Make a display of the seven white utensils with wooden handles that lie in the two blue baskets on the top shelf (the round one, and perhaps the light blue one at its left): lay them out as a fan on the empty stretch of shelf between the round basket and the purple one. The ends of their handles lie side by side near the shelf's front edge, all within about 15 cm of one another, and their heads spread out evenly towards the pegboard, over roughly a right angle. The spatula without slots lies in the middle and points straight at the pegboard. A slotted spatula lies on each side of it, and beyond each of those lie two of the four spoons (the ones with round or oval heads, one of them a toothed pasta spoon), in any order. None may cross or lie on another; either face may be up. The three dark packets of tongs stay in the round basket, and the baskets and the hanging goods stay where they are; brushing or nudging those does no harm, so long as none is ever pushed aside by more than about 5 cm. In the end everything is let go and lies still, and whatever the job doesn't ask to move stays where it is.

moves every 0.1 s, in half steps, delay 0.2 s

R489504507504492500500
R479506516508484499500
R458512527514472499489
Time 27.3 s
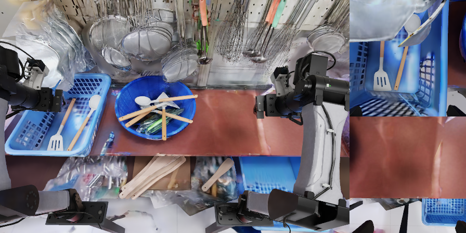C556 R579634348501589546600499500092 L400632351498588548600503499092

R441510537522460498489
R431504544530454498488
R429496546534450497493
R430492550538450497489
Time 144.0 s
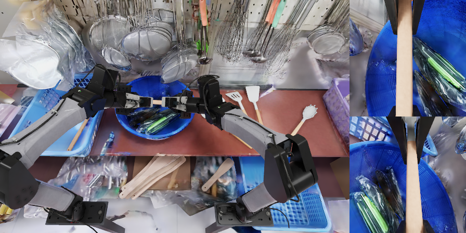C556 R493654370415538537508440580018 L472652370559566546494561421014

R505492492
R507492491
R505492492
R505494492
R505492494
R505492494
R505492494
R505492494
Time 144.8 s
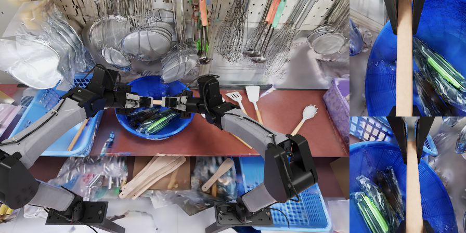C556 R493654370415539537507441580018 L472652370560566546494561421014

R505492494
R505494494
R505494494
R504494496
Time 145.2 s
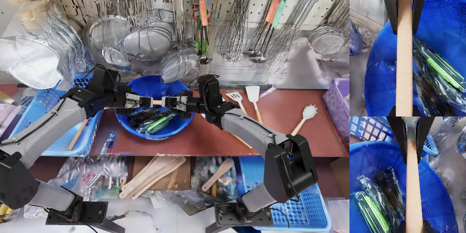C556 R493654370416539536507441580018 L472652370560566546494561421014

R504494496
R504494496 L496502502
R504494496
R504494496
R504494496 L496502502
R502496496 L496502502
R502496498 L496502502
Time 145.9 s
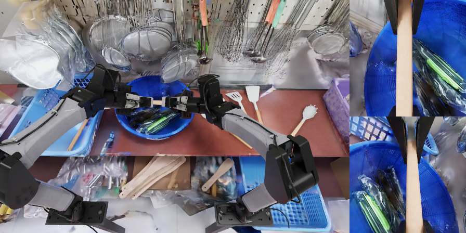C556 R493653369416540536507441581018 L472652370560566545494561421014

R500496498 L496502502
R500496498 L496502502
R500496498 L496502502
R500496498 L496502502
R500496500 L496502502
R500496498 L496502502
R500496498 L496502502
R500496498
R500496498 L498502502500500502531
R500496498 L498502502500500502531
R500496498 L498502502500498500523
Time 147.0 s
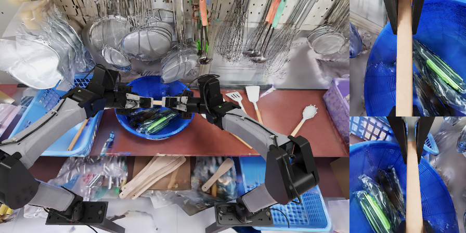C556 R493653369416540536507442581018 L472652370560566545493561421017

R498494500 L502498500496496494500
R498496502 L504498500493496493500
R496496500 L504498500493496493500
R496496500 L492492495493494493500
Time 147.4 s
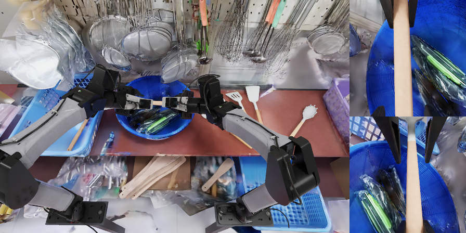C556 R494653368416541536507442581018 L471652370558567546489563423044

R496496500 L481486491493494493500
R498496502 L481484490493494491500
R498496502 L483484491493494491500
R498496502 L464470477491490487500
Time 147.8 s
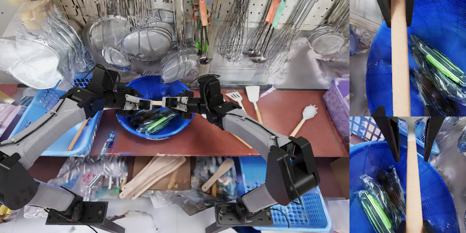C556 R494653368416541536507442581018 L471652370558567546488563423044

R496496500 L445456460491484485500
R496496500 L423438442491474483500
R496496500 L416434429488470481500
R513504507500504498490 L410456425482464479500
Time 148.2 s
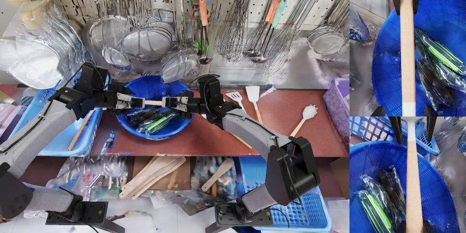C556 R494653368416541536507442581018 L464648368556566550491564424044

R529510510499510492490 L400480430476460478500
R555522516499522482490 L391508445474454478500
R582532519496532472490 L388528457472454476500
R611540511493540466490 L398552476472456474500
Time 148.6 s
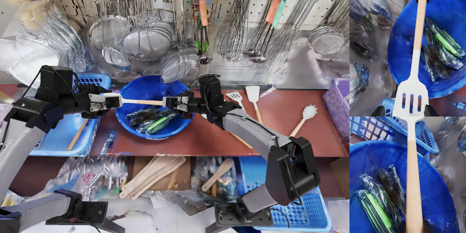C556 R494653369416541536507442581018 L448634359551560562506569428044

R628550500491544465490 L407566492472460472500
R640550475489544467490 L428576504476466472500
R643544458490542471490 L441574511480472472500
R638532443490538479490 L455572518486476473500
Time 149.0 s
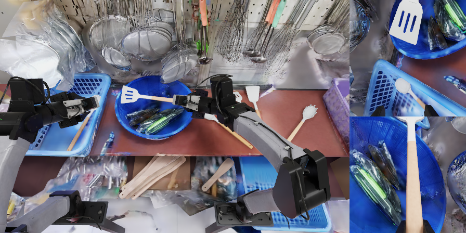C556 R510653370430549552515440578018 L425639354534564569529563428044

R633524435491534485490 L458566527492474475500
R629524429488532495490 L463572535494474474496
R625528428486532501490 L463576539494472474500
R615538430481532512490 L463580541494470472500
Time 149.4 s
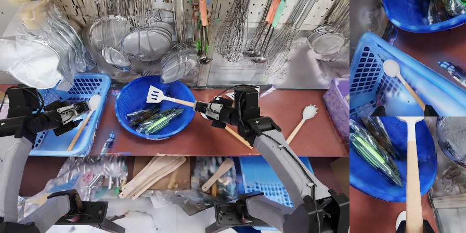C556 R532652362446553565527438573018 L414652354527569567542555427043

R601546436480530520490 L463580541496470472500
R584552453478530526490 L465582541496466470500
R572558468478528530490 L465582541494462470500
R559562483479528534490 L467580543493458468500
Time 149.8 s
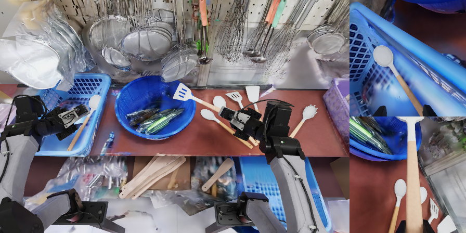C556 R554652353460552576546440565018 L408666357523571566553548430041

R556564493479532538490 L465580543491452467500
R554562504481534538490 L467572539489448463500
R559556515485536537490 L469564537487446461500
R568558527489538535490 L471552536487444461500
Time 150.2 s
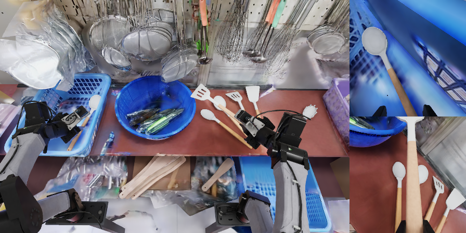C556 R566659350468553578565453559018 L404680361520574564567538436041

R573562532491540533490 L473548532487444459500
R577564536492542531490 L477544532484444457500
R583562539494544529490 L479540532484444457500
R594562541498548526490 L479532536485446459500
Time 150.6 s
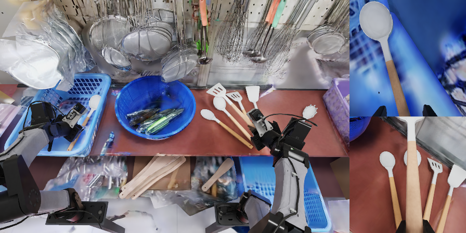C556 R576665353476554581581465548018 L401687364516577562581526447041

R604564542498552524490 L477518542489448463500
R608566539500554520490 L481502542496460472500
R610566541499554518490 L486498531500470478500
R607568537501554518490 L492496523503478484500
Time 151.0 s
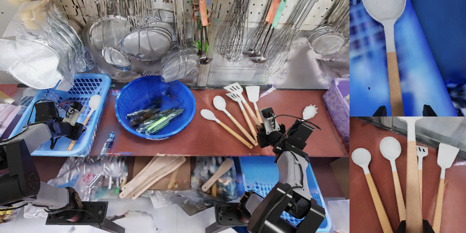C556 R590676359487554583594481527018 L398694367515581556593507464041

R607568535503554516490 L494498521503482486500
R601568532505554516490 L491498519503484488500
R595568528505554514490 L493498519503484488500
R584568523505550514490 L493498519503486488500
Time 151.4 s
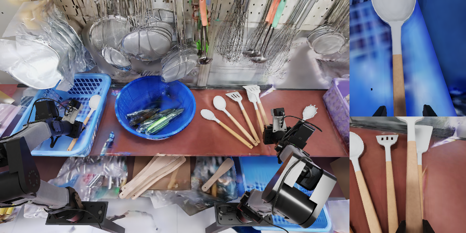C556 R604686365502555583600491504018 L398694368515581556595504469041

R576568520507548511490 L493498519503486488500
R559554513507536507490 L493498519503486488500
R545544506506526502490 L493498519503486488500
R530538500504518498490 L493498519503486488500
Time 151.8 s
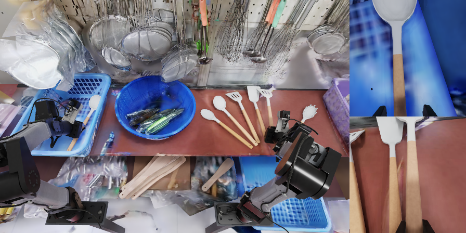C556 R614697369514556582599500484018 L398694368514582556595504469041

R522544494500514498490 L493498519503486488500
R515542491498512500490 L493498519503486488500
R511534489496510500490 L495498518503488490500
R509526489498508498490 L499496514503492492500
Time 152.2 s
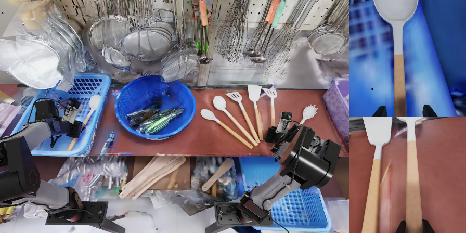C556 R617700371518553583598501478018 L397695368514581556596503471041

R509524489498508498490 L501494510503496494500
R509526487496508500490 L502496506502498494500
R507528485494508500490 L502496504502498494500
R507530485494508500490 L504498504502498494500
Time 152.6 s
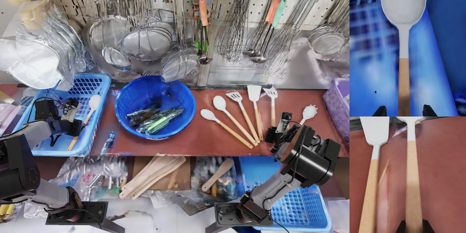C556 R618700371519552583597500478018 L397694370514581557597502474041

R507530485494508500490 L506498502
R505530486494506500490 L506498502
R505530486494506502490 L506500502
R505530486494506502490 L506500502
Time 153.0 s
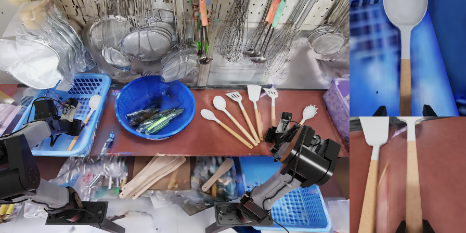C556 R618700371519552583597500477018 L396694370513580558597502475041

R505530486494506500490 L506500502
R505530486494506500490 L506500502
R505530486494506500490 L506500502
R505530486494506502490 L506500502
R505530486494506502490 L506500502
R505526488494506500490 L506500502
R505522490496506500490 L506500500
R503520490496506500490
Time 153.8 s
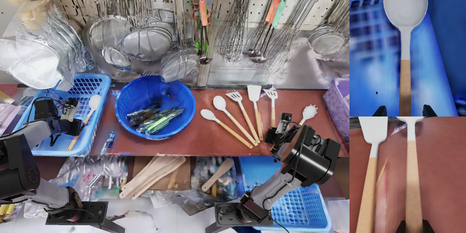C556 R618701370519553583597500477018 L396694370514580558597501475041

R503520490496506500490
R503520490496506500490
R503520492
R503520492
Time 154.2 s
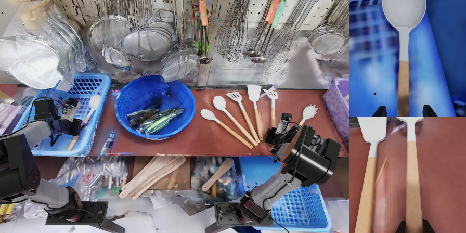C556 R618702370520553582597500476018 L397694370515580558597500475041

R501518492
R501520492
R501520492
R501518492
R501518492
R501520492
R502524494498506502490
R502528498498510502490
R502526496496510502490
R502522494496508500490
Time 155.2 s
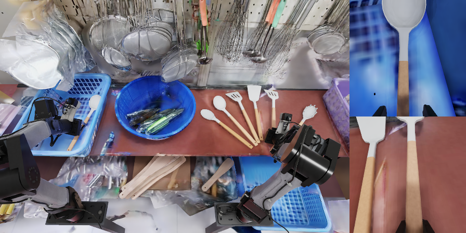C556 R618702370520553582597500476018 L397694370515580558597499475041

R500516496498506500516
R498516496498504500516
R496516496498504500514
R493522493494504502500
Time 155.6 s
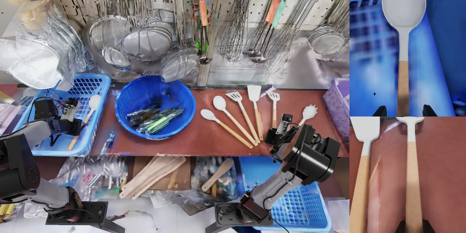C556 R620703370523553582596500473025 L397694370515580558597499475041

R493526493494504502500
R491526491492502503500
R491516491492502503500
R491504491492502503500
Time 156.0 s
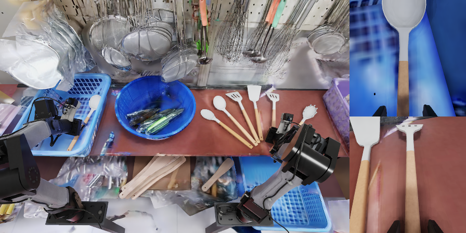C556 R620701371524551583596500473032 L397694370515580558597499475041

R491480491492502503500
R489456491492502503500
R484448499488500503500
R476454506482496505500
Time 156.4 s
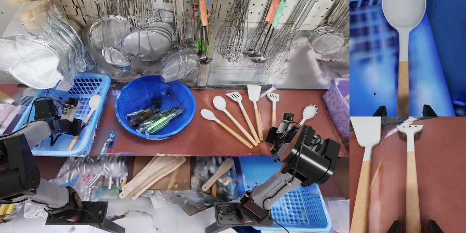C556 R620699370524552582596500473032 L397694370515580558597499475041

R463486515469490509500
R451516514459486511500
R441536515451482512500
R435544511447480510500
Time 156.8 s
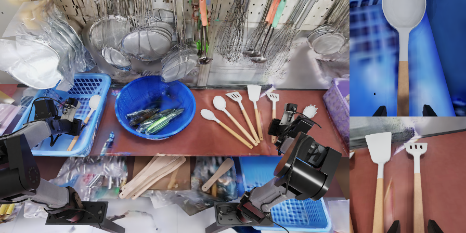C556 R617688374520553582597499477032 L397694370515580558597499475041

R439548509447480508500
R444558503447480508500
R461564487454488508500
R476558478464494505500
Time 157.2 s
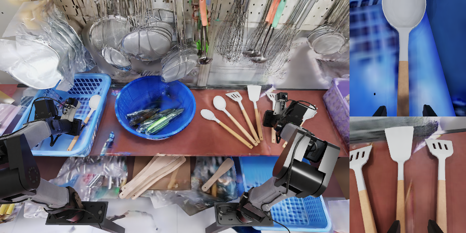C556 R610686380511564576599499487032 L397694370515580558597499475041

R486548473472498504500
R491538483480498502500
R493532487484498501500
R495530490486498499500
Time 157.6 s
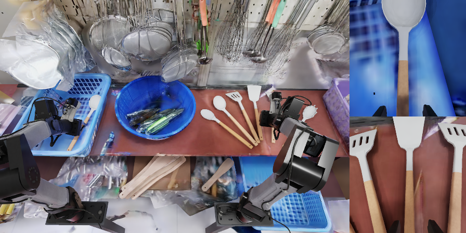C556 R606690380506573568600501491032 L397694370515580558597499475041

R495528490486498499500
R495530490486498499500
R495530490486498499500
R495530490486500499500
R495530490486500501500
R495530490486500501500
R493528491486498501500
R493528491486498501500
R493528491486498501500
R493530493486500501500
R494532495486500501500
R494540500488500501500
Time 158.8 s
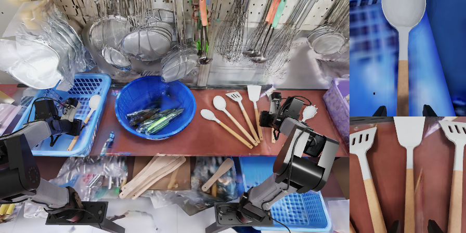C556 R606691379506574567600500491032 L397694370515580558597499475041

R495544508490500499500
R495548516492502499500
R498544522496504498500
R502532524
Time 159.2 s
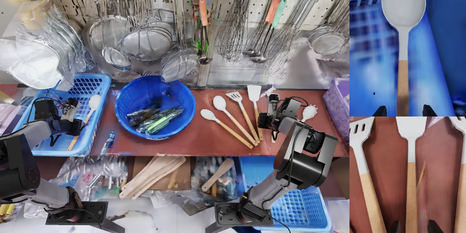C556 R605696379504577564600501492032 L397694370515580558597499475041

R506524524
R506520522
R504520522
R504514520
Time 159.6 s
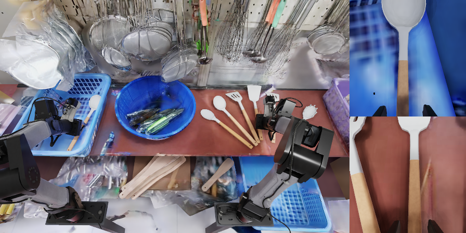C556 R604701381504578562600501492032 L397694370515580558597499475041

R504514520
R504516520
R504520520
R501518516
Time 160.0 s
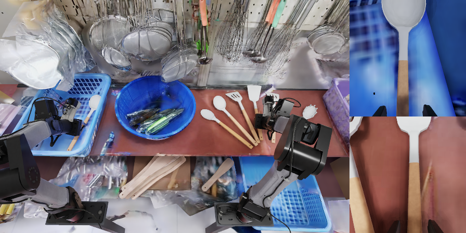C556 R604702383505578563600501491032 L397694370515580558597499475041

R503514512
R503508510
R503506510
R501508508
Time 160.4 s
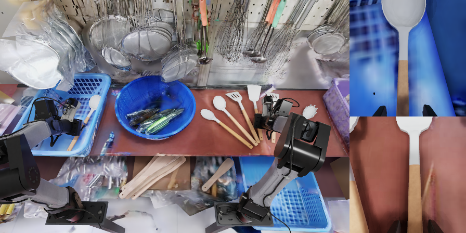C556 R604704384505578563600501492032 L397694370515580558597499475041

R501508508
R500510506
R500508506
R500510506
R500510506
R500508506
R500510506
R500510506
R500510506
R500510506
R500510506
R500508506
R502504504
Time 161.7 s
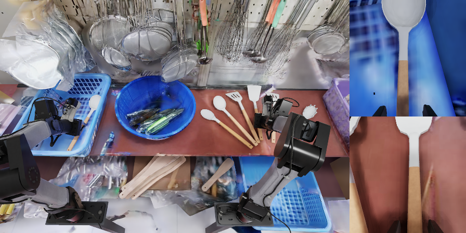C556 R604704385505577563600501491032 L397694370515580558597499475040

hold
hold
hold
hold
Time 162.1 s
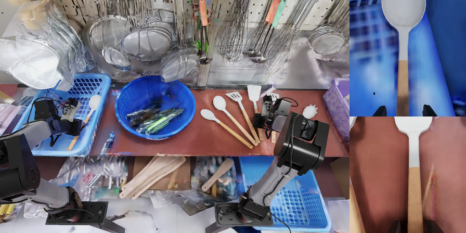C556 R604705385505578563600501491032 L397694370515580558597499475040

R500500500500500500468
R500500500500500500468
R500500500500500500485
R500500500500500500485
R500500500500500500485
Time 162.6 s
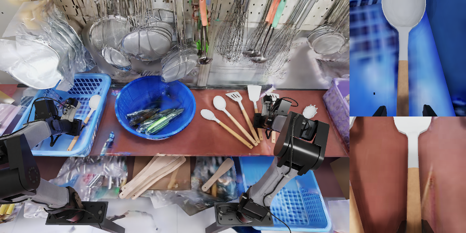C556 R605705385506578563600500490017 L397694370515580558597499475040

R502498496500496500490
R505494492500492500490
R509494489500488500490
R509496487500486500490
R509500485500482500490
R507500485498484502490
R501500490498486502490
R497500492498490504490
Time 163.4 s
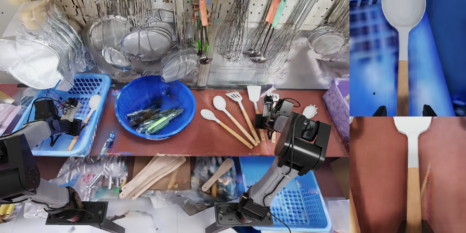C556 R606705384505578563600499494017 L397694370515580558597499475040

R495500492500492504490
R495500492500494504490
R495500492500494504490
R495500492500494504490
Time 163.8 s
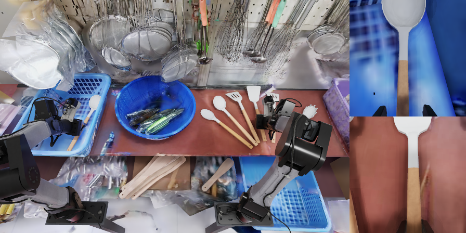C556 R606705384504578563600498496017 L397694370515580558597499475040

R495500492500494504490
R497500492500494504490
R495500492500494504490
R497500492498494504490
R497500492
R497500492
R500500494
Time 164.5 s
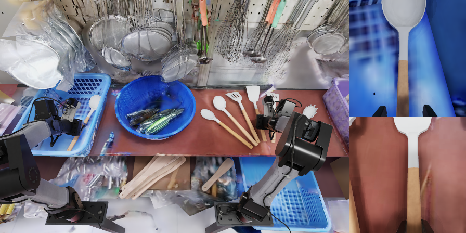C556 R606705384502578563600499498017 L397694370515580558597499475040

R500500494
R500500494
R500500494
R500500494
R500500494
R500500494
R498500496
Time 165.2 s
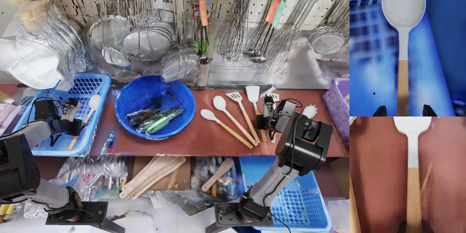C556 R606705384501578563600499499017 L397694370515580558597499475040

hold
hold
hold
L501508512
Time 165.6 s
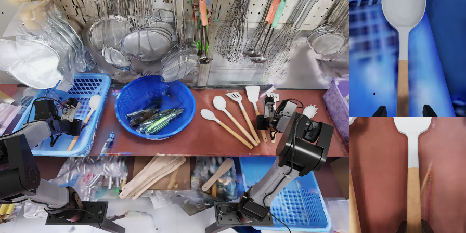C556 R606705383500578563600500499017 L397694370515580558597499475040

L502518522498500502500
L503528534496500502500
L502542544492498501500
L500538544494498502500
L494524545
L491512537502496504500
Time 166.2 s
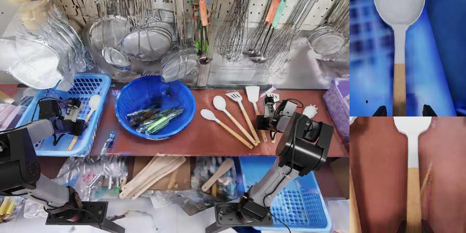C556 R606705383500578563600500500017 L398698372516581556597498474040

L491508533502494504500
R498500498500500500517 L492504527502496504460
R498500498500500500517 L492504523500496504460
R500500498500500500514 L492504521500496502484
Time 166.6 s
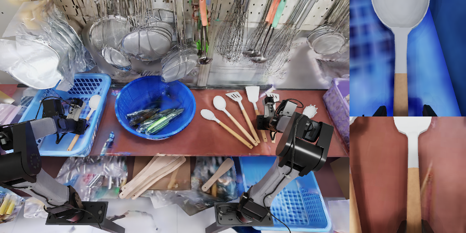C556 R606705383500578563600500500017 L398701375516581556597498474040

L494504521500496502486
L493504519500496502486
L494504521500496502486
R502484502 L491488519
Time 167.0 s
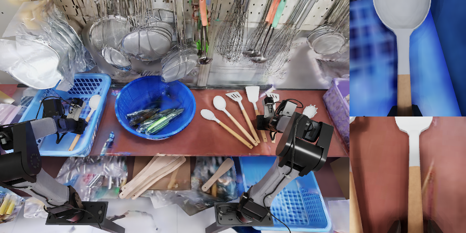C556 R606705383499578562600501500032 L398701375516581556597499475016

R502470502 L490472519500496500490
R502442500 L490464519503490486490
R500412500 L487458517508484471490
R477392490508504505500 L491456513511480457490
R452390476509506515500 L487450513512478451490
R414410457509508531500 L493446515514478447490
